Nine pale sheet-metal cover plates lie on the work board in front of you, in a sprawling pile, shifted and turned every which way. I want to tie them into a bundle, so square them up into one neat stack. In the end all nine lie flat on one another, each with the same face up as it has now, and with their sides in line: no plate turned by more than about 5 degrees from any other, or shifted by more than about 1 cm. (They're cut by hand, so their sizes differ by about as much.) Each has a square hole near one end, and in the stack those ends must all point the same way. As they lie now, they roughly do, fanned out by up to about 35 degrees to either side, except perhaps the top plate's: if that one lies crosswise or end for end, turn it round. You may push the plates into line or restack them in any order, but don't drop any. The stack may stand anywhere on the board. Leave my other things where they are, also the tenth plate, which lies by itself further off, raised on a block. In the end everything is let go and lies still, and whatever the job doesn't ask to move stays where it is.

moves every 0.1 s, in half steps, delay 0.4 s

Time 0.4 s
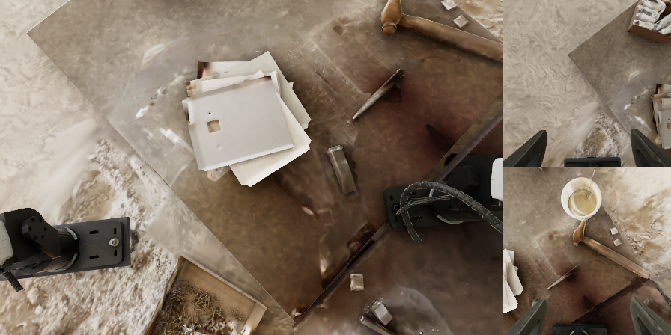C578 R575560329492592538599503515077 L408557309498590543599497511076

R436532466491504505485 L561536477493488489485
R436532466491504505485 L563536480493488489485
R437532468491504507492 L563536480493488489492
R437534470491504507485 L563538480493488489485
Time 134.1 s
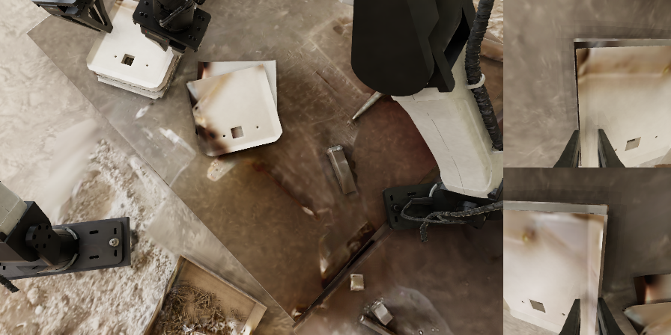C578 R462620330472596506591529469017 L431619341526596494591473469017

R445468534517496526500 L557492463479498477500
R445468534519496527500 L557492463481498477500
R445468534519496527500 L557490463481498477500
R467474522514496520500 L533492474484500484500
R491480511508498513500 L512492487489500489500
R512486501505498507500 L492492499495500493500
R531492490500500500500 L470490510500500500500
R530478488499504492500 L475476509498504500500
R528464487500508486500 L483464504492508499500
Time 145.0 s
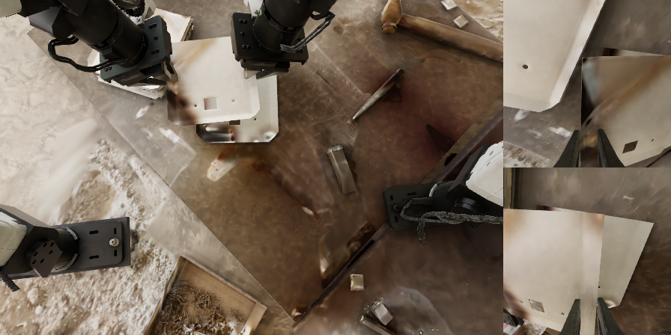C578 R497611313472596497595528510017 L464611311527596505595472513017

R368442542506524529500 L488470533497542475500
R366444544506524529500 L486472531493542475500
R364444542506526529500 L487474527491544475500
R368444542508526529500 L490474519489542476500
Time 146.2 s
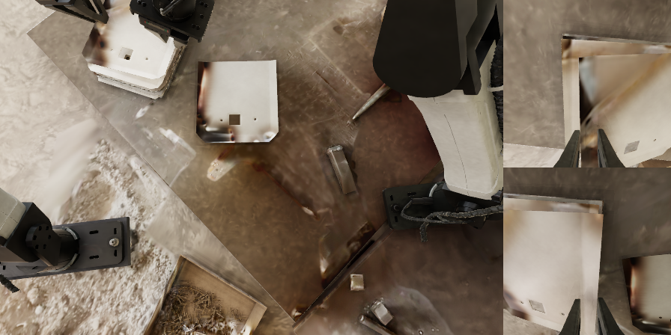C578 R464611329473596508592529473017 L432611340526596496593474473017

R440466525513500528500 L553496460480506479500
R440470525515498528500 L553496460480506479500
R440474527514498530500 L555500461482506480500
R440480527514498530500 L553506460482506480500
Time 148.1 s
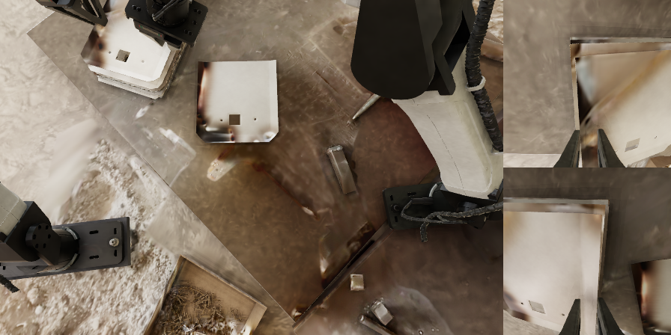C578 R462615329474596508591527469017 L431615341526596493591473469017

R443488535514494530500 L555510466482498480500
R441484533514494530500 L555504466482500480500
R441478535514494530500 L555498466482500480500
R443470535512494530500 L555492466484500480500
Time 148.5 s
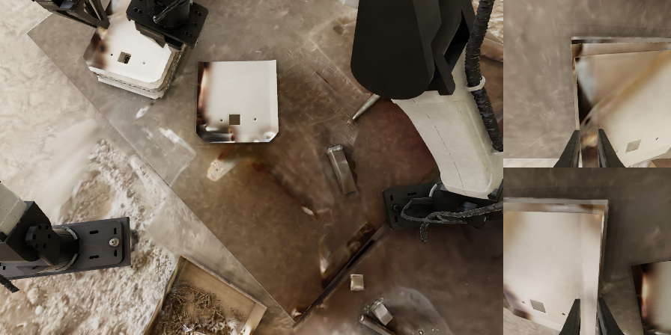C578 R462616329474596508591527469017 L431617340526596493591473469017

R443470535512494530500 L555492466485500478500
R443470533512494530500 L555492466485500478500
R443468533512494530500 L555490466484500480500
R443468533512494530500 L555490466484500480500
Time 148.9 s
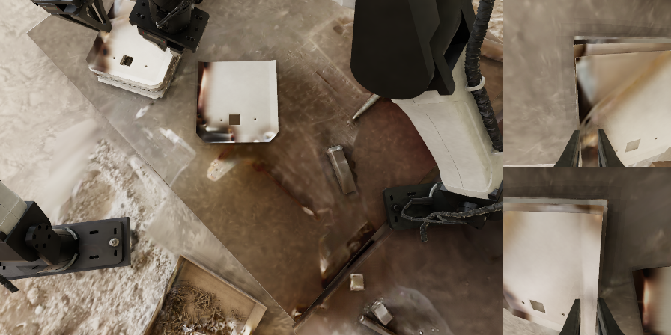C578 R462618329474596508591527469017 L431618340526596492591473470017

R443468533514494530500 L555490466484500480500
R465474522509496523500 L533490478488500484500
R489480511506498515500 L511490491491500489500
R512482499503498506500 L492492501497500496500
R536484488500500500500 L470490512500500500500
R534474488499504496500 L472478513500504500500
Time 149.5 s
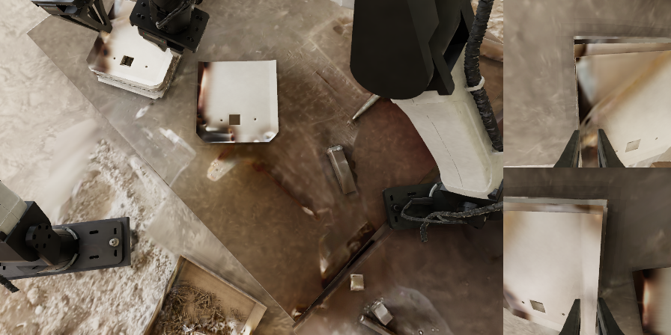C578 R462619329474596508591527470017 L431619340526596492591472470017

R530462490497508494500 L477464509498508500500
R527444493497506494500 L488448497496506501500
R531428494497506494500 L500442486494502501500
R537420495500502496500 L509446473494498501500
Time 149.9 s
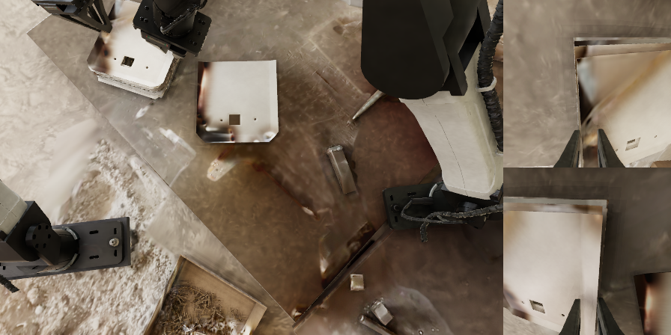C578 R462620328471595509591530470017 L430619341527596492591472468017

R541418493500498498500 L516446470494494501500
R563428484502494498500 L537450458498490502500
R580440474502488498500 L559452445500484502500
R584456474502486498500 L563456445502484500500
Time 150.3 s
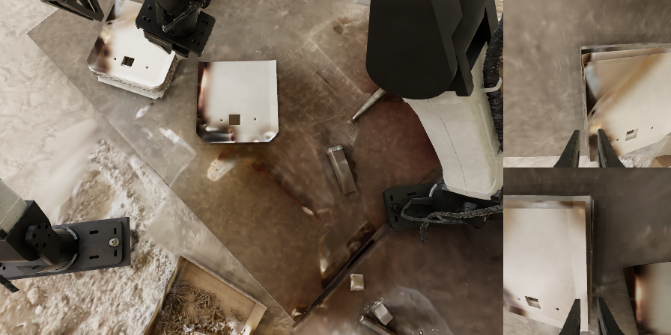C578 R464618327474596508591527468017 L429614343527596492590472466017

R575460481503484504500 L568460458508480501500
R566462484503482508500 L567468466510476499500
R561464483503482508500 L562472469508476499500
R557460481503480510500 L566470470510474497500
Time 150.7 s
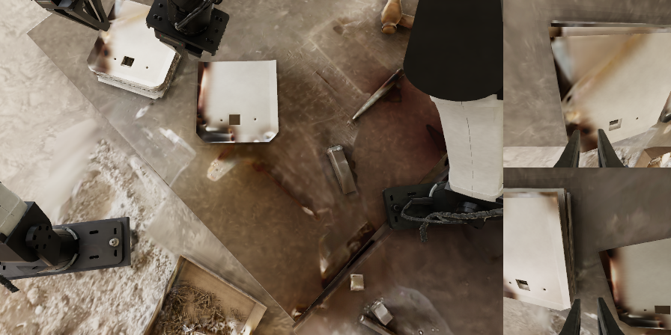C578 R472613323477597506592523470017 L434613335526596487591471469017

R559462477503478510500 L570468472512474498500
R557464477503478510500 L564470472510474497500
R560466475503478510500 L570468472511474495500
R560468475503478510500 L572472473511472495500
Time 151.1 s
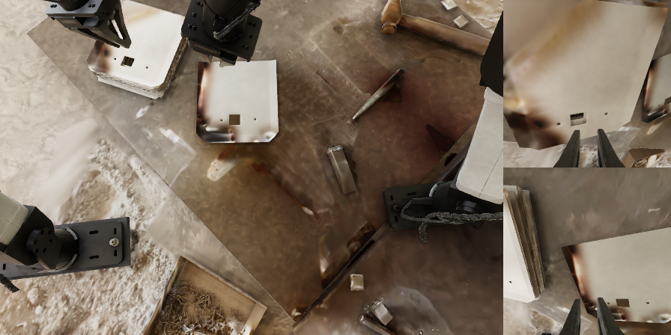C578 R484613320479598505594522475017 L445612327525596488593472475017

R556470475501480508500 L566472472511474495500
R558470473501480508500 L570472472511474495500
R560472471501478510500 L570470472511472495500
R560474471499478508500 L565472476511474495500
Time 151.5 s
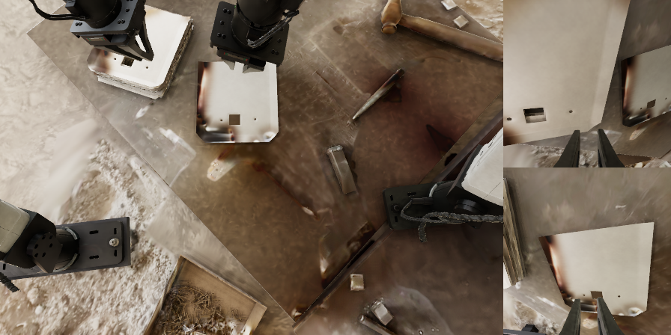C578 R494612316478597504596523483017 L455611320525596490595473482017

R549482476499480508500 L555480481510476497500
R541492477499482508500 L544490487510476497500
R529516479499486508500 L526512499510480497500
R516526486499490508500 L513522510512484498500
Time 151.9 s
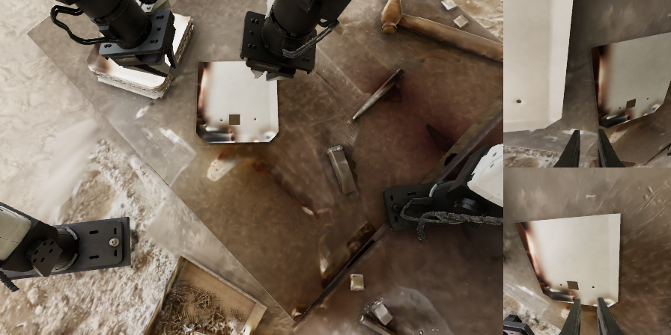C578 R504611312477597502597523490017 L466611312526596492596473489017

R502526496501492508500 L503524521514488498500
R496520501501494510500 L505520525514490498500
R496512501501494508500 L505508525514492498500
R498516498497496506500 L503510523512494499500
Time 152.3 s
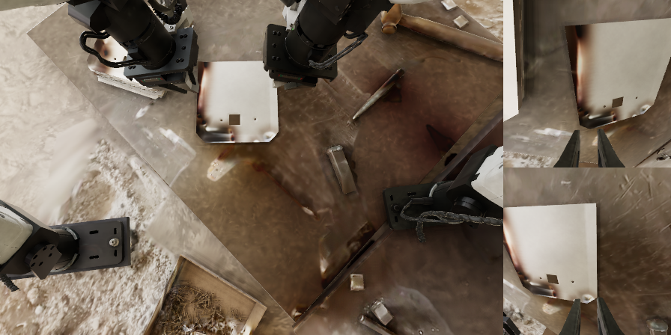C578 R510614309477597500597523495017 L473614307527596492596473495017

R500518496496496503500 L502514518510494501500
R503522494496496503500 L500516516508494501500
R505524493494496501500 L498518514506494503500
R505522493496496501500 L498518514506494503500
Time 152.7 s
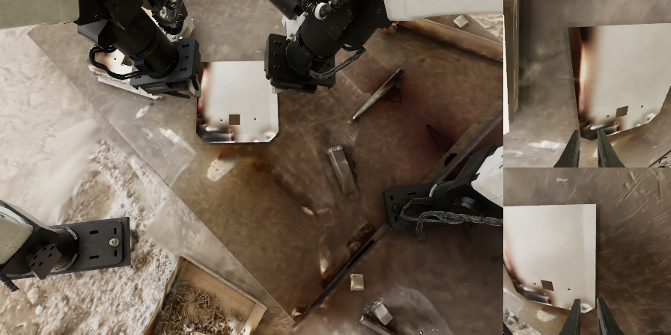C578 R510618309475597502597525497017 L473618307528596495596472497017

R505520495496496501500 L498518514506494503500
R505518493496496501500 L498518514506494503500
R505514493494496501500 L498512514506494503500
R505508493494496501500 L498506514506496503500
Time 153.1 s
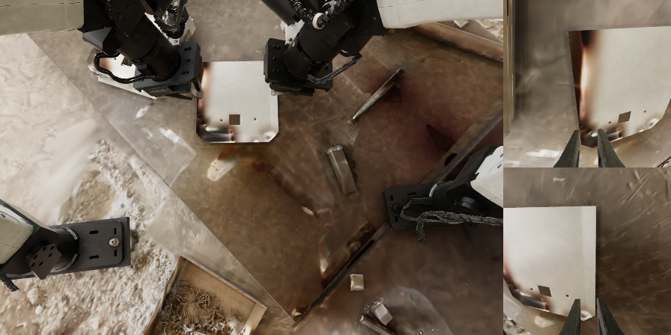C578 R510621309474597502597526497017 L474621308529596496596471497017

R507506493494496501500 L498500514506496503500
R507504491494496501500 L498500514506496503500
R507504491494496501500 L498500514506494503500
R507504491494496501500 L498500514506494503500
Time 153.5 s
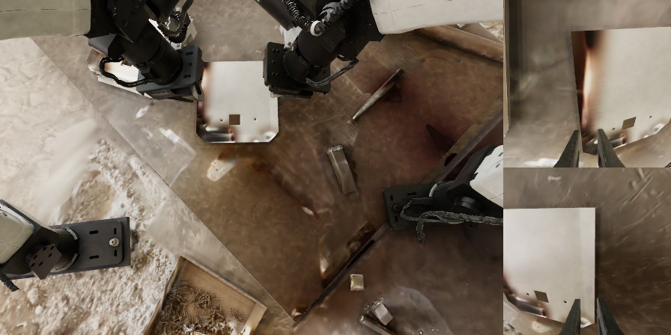C578 R509623309474597502596526497017 L474623308529596496596471497017

R507504493494496501500 L499498512506496503500
R505502495 L499498508
R505500495 L500498504
R503500494
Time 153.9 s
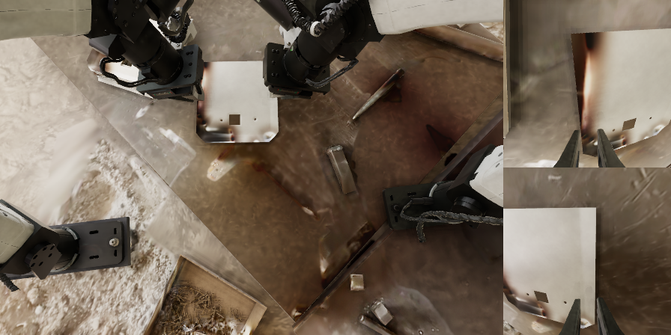C578 R509623309473596502596527498017 L474623308529596497596471497017

R504500497
R504500497
R504500499
hold
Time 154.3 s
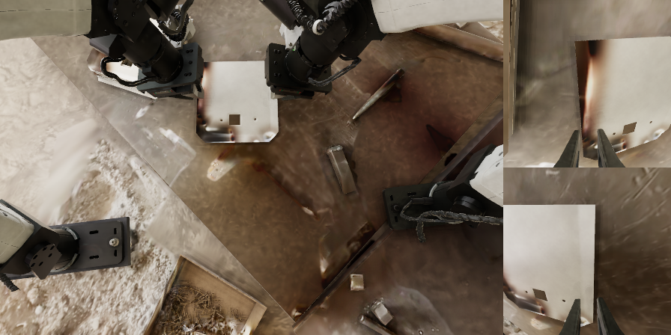C578 R510623309472596500596528499017 L473624309528596499596472498017

R502506498500502498500 L502504500
R504512499 L502510502
R504518500 L502516502
R502514502 L500516500
R497516506 L498522498
R493516509 L499524496
R493514509504504502500 L499522496
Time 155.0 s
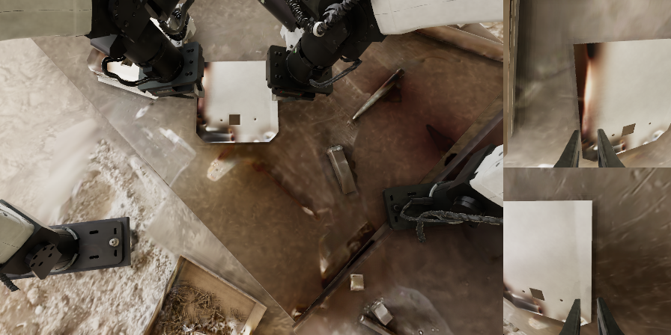C578 R511624308473596499596527499017 L474624310528596500596472498017

R491508511506504503500 L499516496
R491502511506504503500 L498510498
R491500511506504503500 L498508498
R491500511506504503500 L497510496
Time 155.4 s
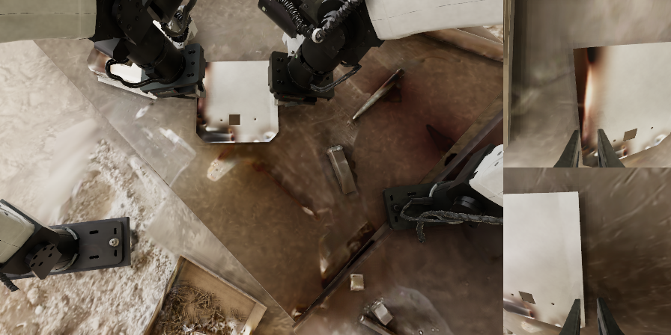C578 R512627307475597497597525498017 L474625310528596500596472498017

R491500511506504503500 L497510496
R491500511506502503500 L497508496
R491500511506502503500 L498506498
R491500511506504503500
R491502511506504503500
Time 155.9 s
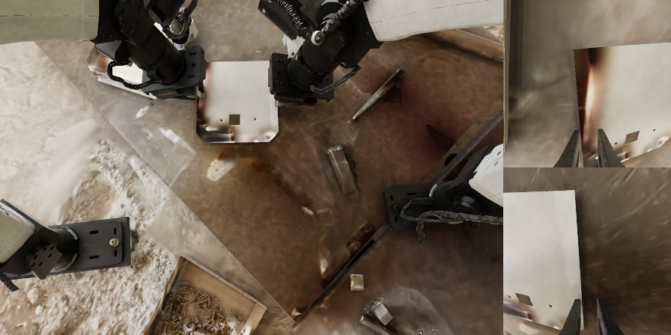C578 R512627307475597497597525498017 L474626310528596500596472498017

R491502511506504503500
R490500513506504503500
R484500512506502503500 L506498499
R476498511506502503500 L512496499
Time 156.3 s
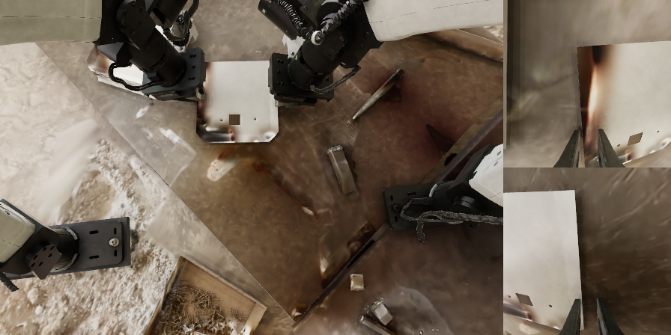C578 R512627307475597497597525498017 L474627310528596499596472498017

R470498512506504503500 L518496500
R466498516506504503500 L524496501
R457494519507502511500 L527494507503502492500
R451490520510500517500 L533490510504504484500
R437482522513498526500 L545484514505506478500
R423474523514496532500 L557480515505508472500
R425468521512496530500 L555474513505508472500
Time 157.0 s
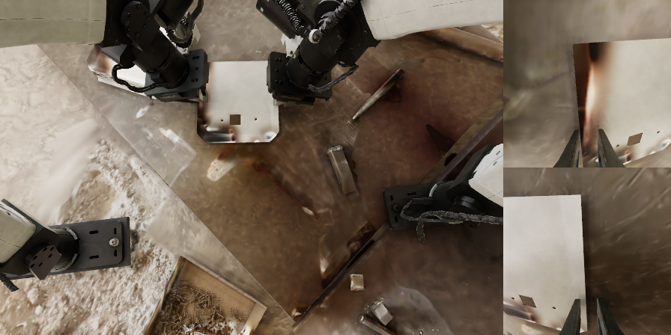C578 R511627308474597497597526498017 L475627309527596500596473498017

R427462521512496530500 L555470513505508472500
R427436521512496530500 L555444513505508472500
R427412519512496530500 L553420513505508472500
R425388521512498530500 L549398514505508474500
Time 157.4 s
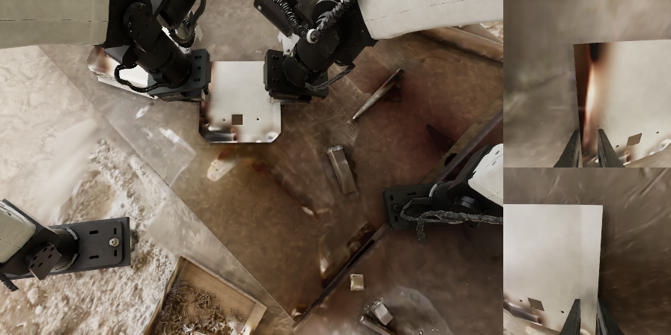C578 R509627309473596498596527498017 L476627309528596500596472497017

R423370523512498530500 L545378514505508474500
R421380522514498532500 L543390511505508472500
R418376524516498534500 L539384513507510473500
R417374522516500534500 L537382513507512473500
R410376525516500534500 L530384516507512473500
R402382528516502534500 L522392517508514471500
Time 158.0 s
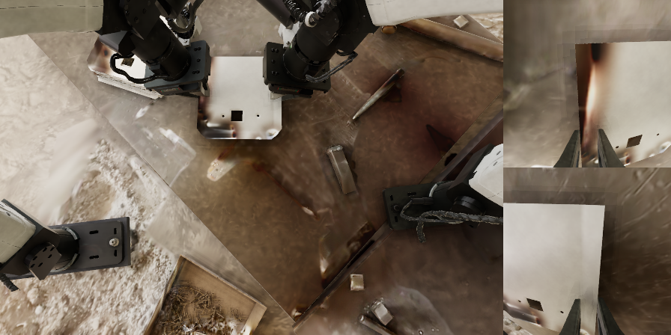C578 R509622309475597496597525497017 L476622310527596499596473498017

R381400536518506534500 L501412526506518470500
R362416543516510534500 L483430536505522472500
R351436548514514530500 L473440541503526472500
R374452539513510528500 L495450528503524472500
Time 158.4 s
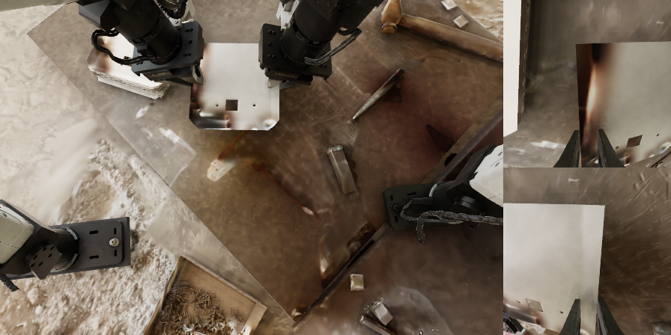C578 R507614310475597496597525496017 L474614311526597498597474497017

R376456537513514526500 L497458526501526472500
R372454541513514526500 L493464525497528471500
R354452552515518526500 L476466533497528473500
R372452545517514528500 L493466521497524473500
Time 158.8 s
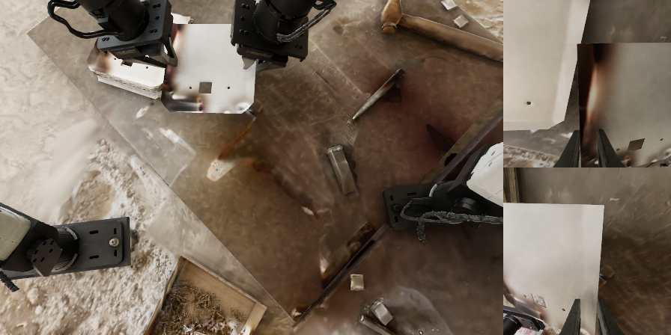C578 R497607314471596500596529492017 L463609317525597498597474494017

R374452541515514528500 L496466518496526471500
R370450540515516526500 L492466515493528473500
R352452552515518526500 L475468525491528473500
R368454542517516528500 L489468511491524473500
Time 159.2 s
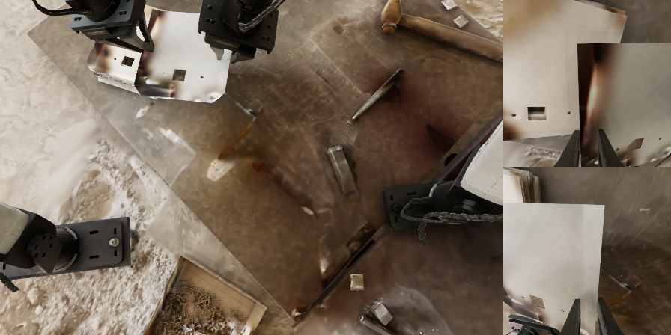C578 R486608319472596502595528486017 L453609324525597497596475488017

R372454539517516528500 L494468503489524472500
R376454537515516526500 L498468498487524472500
R372454543517516526500 L494468503487522474500
R378458539517514526500 L497470496485520474500
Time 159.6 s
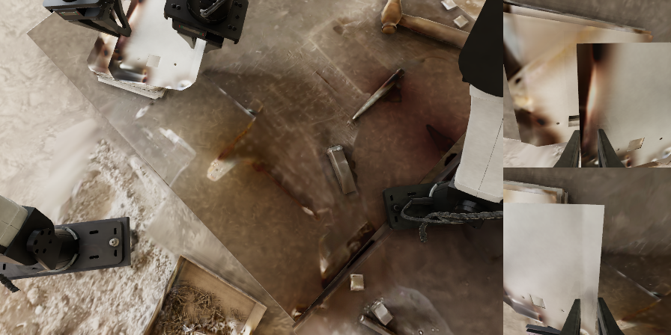C578 R475607324472596504594528479017 L443609332525597495595475480017

R398458528517512526500 L517470478485518474500
R417464522517508526500 L534478468483516476500
R429472519517506526500 L547486463483512476500
R433478522517504526500 L549494466483510476500
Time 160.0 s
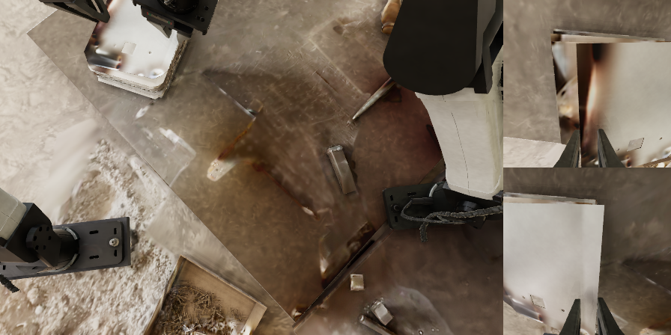C578 R466607328473596506592528473017 L434608338525597494593474473017

R433482522517502526500 L549496466483508476500
R433488522517502526500 L549498466485506476500
R431492522519502527500 L549500466485506476500
R431494524519502527500 L551504466485506476500
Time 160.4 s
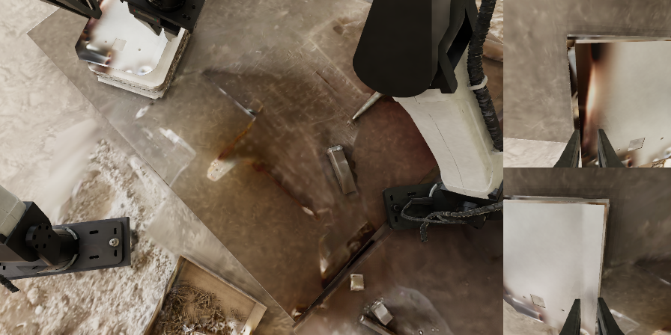C578 R462607329473596506591528470017 L431609340525597493592474470017

R431490524519502529500 L550504468487506476500
R431482524519502529500 L550500470487506476500
R431476524519502529500 L548494470487506476500
R429466523518502530500 L550488470487506476500
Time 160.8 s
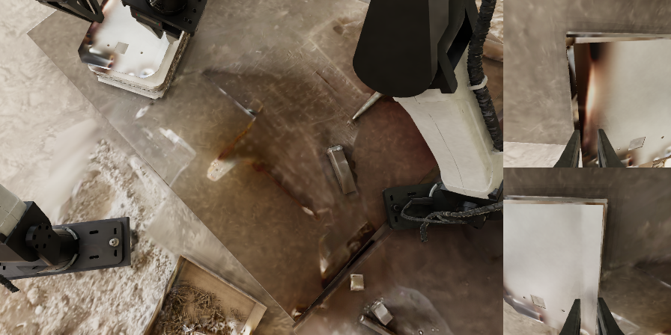C578 R463610329473596506591527470017 L431611339525596492591473469017

R431466524519502529500 L550488470487506476500
R431466524521502529500 L550488470487506476500
R430466526521502529500 L550488470487506476500
R431466524519502529500 L548488470487504476500
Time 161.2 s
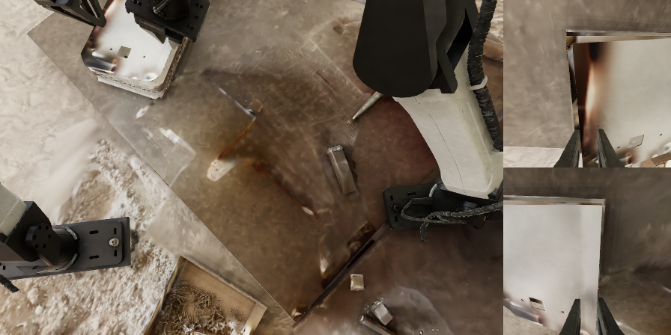C578 R463612329474596505591526469017 L431613339525596491591473469017

R430464526519502529500 L548486470487504476500
R430464526519502529500 L548486472487504476500
R432476530519502529500 L548492472487504476500
R433488534519502529500 L546498473487504476500
R435494536519502529500 L545502475489504476500
R435498538519502527500 L545502475489504476500
R435496540517500526500 L545500475489504476500
R436496542517500526500 L543498477489504476500
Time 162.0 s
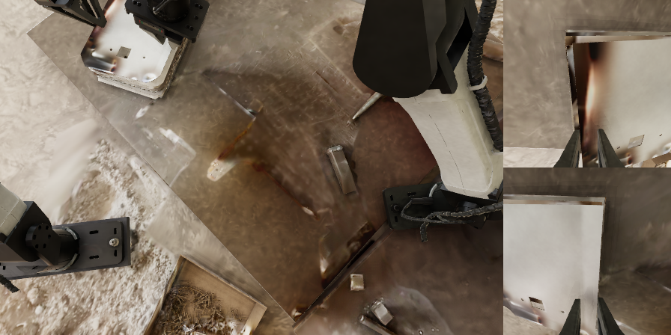C578 R463612328474596505591526469017 L431613339525596491591473469017

R436490542519500529500 L543496475489502476500
R436486544519502529500 L543500475489502476500
R436486544521502529500 L543500477489502476500
R436484544521502529500 L543498477489502476500
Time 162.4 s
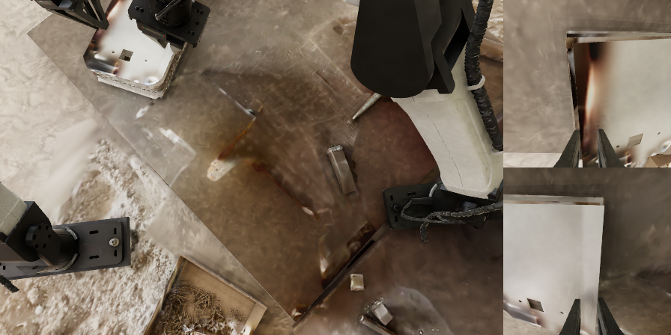C578 R463616328475597505592526469017 L431615339525596491591473468017

R436484544521502529500 L543496477487502476500
R436482544519502529500 L541494475487502476500
R436480544519502529500 L541492475487502476500
R436480544519502529500 L543490475489502476500
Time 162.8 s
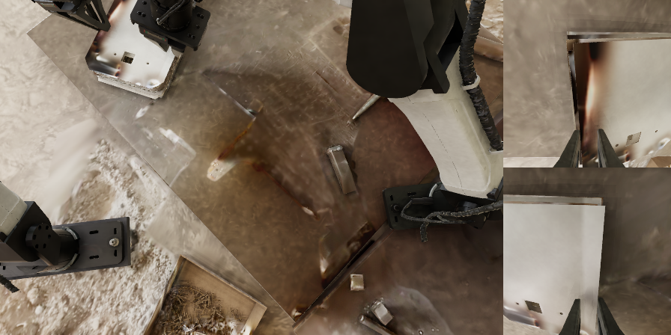C578 R463618328475597504592525469017 L431617340525596491591473468017

R436480544521502529500 L543488475489502476500
R436480544521502529500 L543488475489502476500
R436480544521502529500 L541488475489502478500
R436480544519500529500 L541488475489502478500
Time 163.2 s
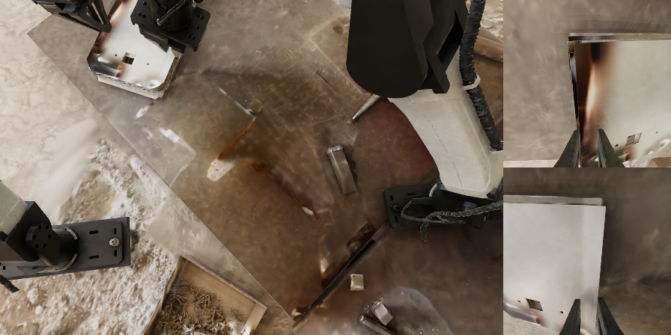C578 R462618328475597504592525469017 L431618340525596491591473468017

R462484530515500522500 L524490485492502483500
R486488514510500513500 L505490495494502487500
R510492501505500507500 L488492502497500494500
R534494488500500496500 L470492512500500500500
R534466488501506494500 L472466513
R528438487503510492500 L476440511502502500500
R537418491505510495500 L473422505504498500500
R546400500509508495500 L470418494506494501500
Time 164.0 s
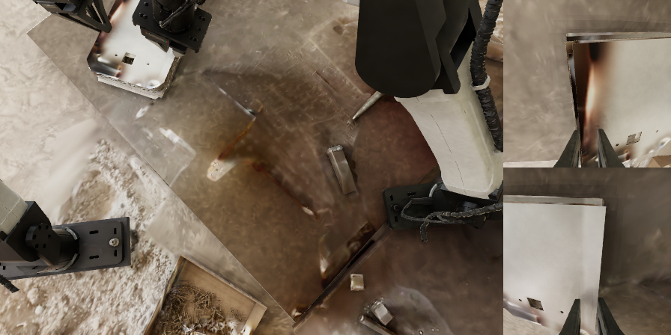C578 R463618328473596506591528470017 L431618340526596489590472467017

R574380505515502496507 L462414479508488503506
R604374509519498492507 L457396472515484506506
R620396509520494488517 L455390474521482507517
R621418515520494486513 L455402470521480509514
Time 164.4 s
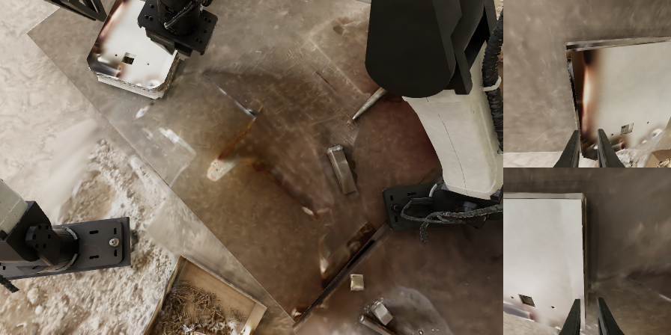C578 R466616327475597505591525468017 L431613342526596490589472465017

R615438516518492486507 L455424470517478508507
R581460510514494488500 L460452479511482509500
R582460508516492488520 L458458483513482510520
R586456509518492488520 L456454484515480512520
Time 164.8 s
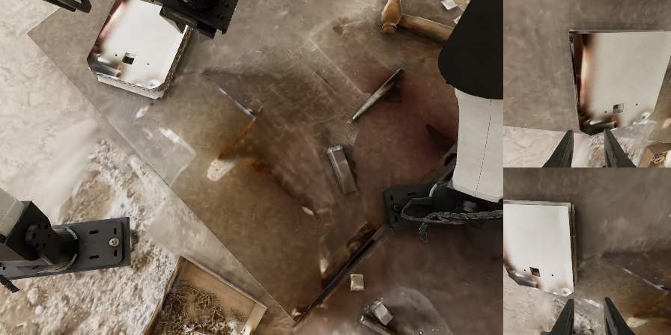C578 R477601326475596509592526470032 L428602338526596495590474466033

R592454509518492488511 L454450484519480512510
R591446515519494492528 L453444490523480513527
R583452512519492492527 L454450494523482513527
R578462508515492490514 L456456499523482513513
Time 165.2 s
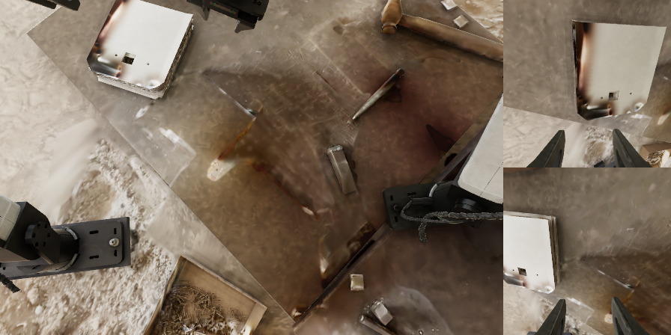C578 R489598326479597512594523474049 L426598334526597499592475470051

R565466508515494490500 L457462503521482513500
R556470507513496492500 L459464505521484511500
R552472504513496492513 L461464507521486511513
R548472506511498491513 L463466507519486510513
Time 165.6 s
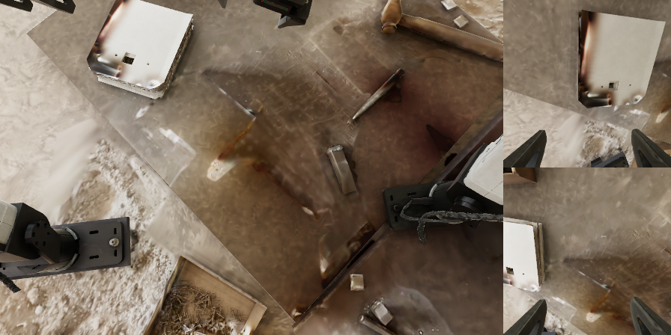C578 R500593327481597516595522478081 L424593330524597503594477474082

R546472506511498493507 L465466508519486510507
R544472505511498493500 L465466508519486510500
R546474504511498493500 L463466507519486510500
R544472503511500493500 L463466507519486510500
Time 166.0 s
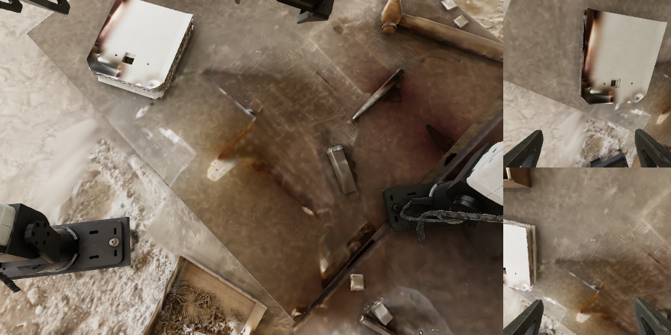C578 R505592327482597518596521482090 L422592328523597506595479477091

R538474505511500493500 L465468510517488510500
R532476504509500493500 L467470510517488510500
R528480503509500493500 L469470510515490510500
R528480503507502493500 L469472510515490510500
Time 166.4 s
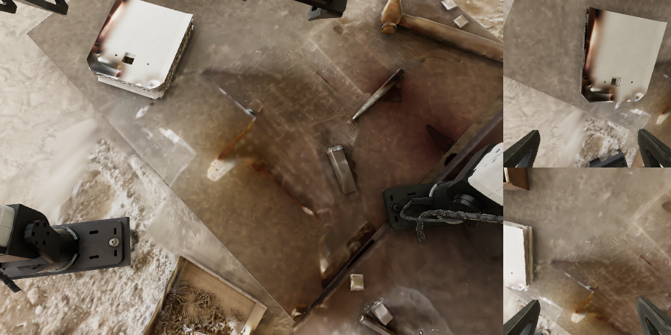C578 R508591328483597519596521484093 L422591327523597507595479478094

R526480503509502495500 L468470512517490510500
R526480503509502495500 L472474511515490510500
R522480503506502497500 L483482510509494507500
R516486502 L493494507
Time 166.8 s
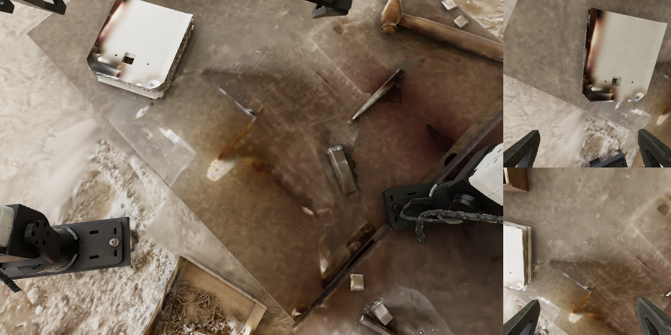C578 R509590328483597519597520485093 L421591327522597508596480479094

R508496501 L497502506
L499502506
L501502504
L501502504
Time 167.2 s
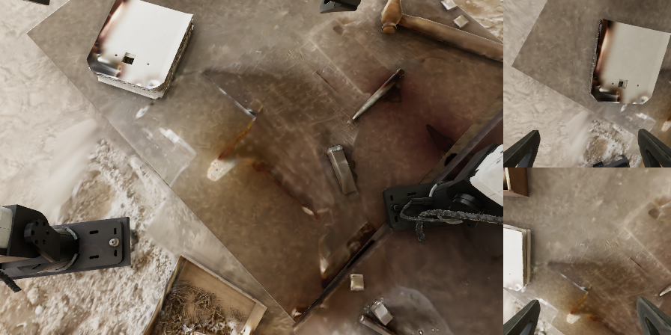C578 R512588328484596522597519484093 L418587328518597515597485481094

L501502504
hold
hold
hold
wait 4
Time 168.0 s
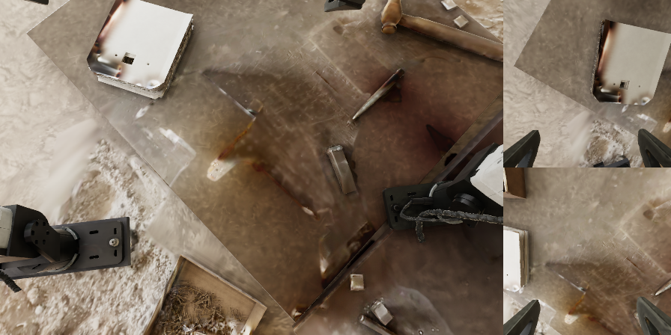C578 R513588328485596523597518484093 L417587328517597516597486482094

hold
hold
hold
hold
